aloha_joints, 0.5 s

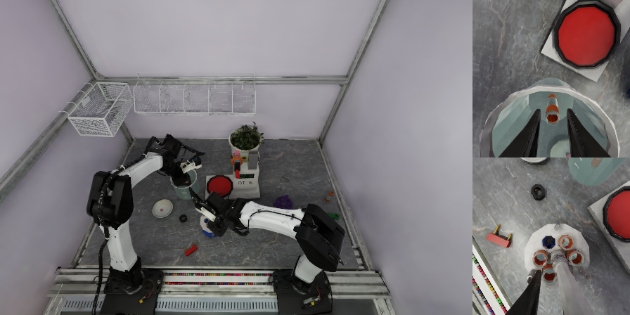R joints 59 93 59 -32 0 -2, 194 18 88, 23 38 -90, 87 -50 1, 29. L joints -13 113 85 -48 14 44, 404 165 82, 18 -29 -94, -87 -50 -1, 36. Camera -132 -64 886, 64 0 -77, 0 -100 0
[-0.234, 1.967, 1.483, -0.832, 0.247, 0.772, 0.40, 1.037, 1.619, 1.036, -0.556, -0.001, -0.029, 0.32]

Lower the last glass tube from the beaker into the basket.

[-0.234, 1.968, 1.481, -0.826, 0.247, 0.772, 0.00, 1.037, 1.619, 1.036, -0.556, -0.001, -0.029, 0.31]
